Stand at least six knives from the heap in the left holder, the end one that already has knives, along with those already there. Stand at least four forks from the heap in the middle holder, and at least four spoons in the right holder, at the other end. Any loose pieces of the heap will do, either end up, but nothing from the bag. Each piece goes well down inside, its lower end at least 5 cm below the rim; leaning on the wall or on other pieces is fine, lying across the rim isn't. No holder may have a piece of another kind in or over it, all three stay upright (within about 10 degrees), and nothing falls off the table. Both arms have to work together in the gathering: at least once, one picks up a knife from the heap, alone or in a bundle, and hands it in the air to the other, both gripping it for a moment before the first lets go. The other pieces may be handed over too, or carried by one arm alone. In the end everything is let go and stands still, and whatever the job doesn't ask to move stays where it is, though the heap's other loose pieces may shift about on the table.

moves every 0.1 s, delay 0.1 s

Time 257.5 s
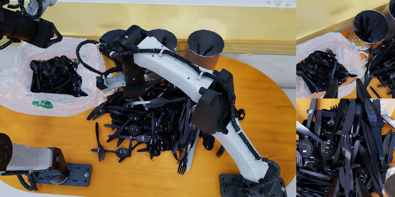C561 R485653337496600498491501600024 L432605360527580554589501455026

R504502501501503496500 L499499478498504499500
R504502501501502496500 L502498479499504499500
R504502501501502496500 L505496480499504499500
R504501501501502496500 L507496481499504499500
R505501501501502496500 L507495482499504499500
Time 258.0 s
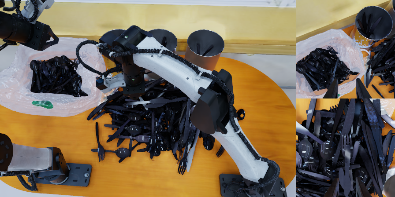C561 R485653337496600498491502600024 L430606359527580553589500455026

R505500501501502496500 L507495482499504499500
R505501500501502496500 L507495482499504499500
R503501499501502497500 L506495484500503499500
R502501499 L504497489
L503500495
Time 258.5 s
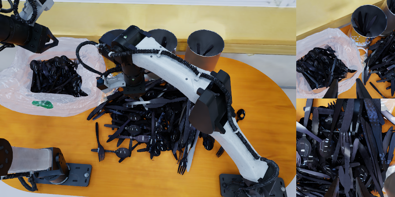C561 R486653337500600499493501600024 L431604355529580553588500452026

L501503499
L500503501
L500502502
L500502502
L500501502
L500501502
L499501502
L499501502
L499501502
L500501502
L500500502
L500500502
L499500502
L499500502
hold
